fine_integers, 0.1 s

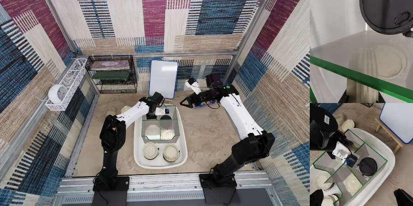R 367 -142 304, 35 68 -64, 69 -65 -32, 92. L 408 67 121, 41 2 -91, -91 1 -41, 29. Camera -138 43 891, 64 0 -77, -3 -100 -2
36725,-14244,30383,-22771,-7955,-8138,9163,40841,6702,12064,-19694,19862,-4107,2862

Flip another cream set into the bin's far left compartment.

36722,-14238,30381,-22770,-7957,-8136,9240,40826,6703,12063,-19683,19854,-4123,2010
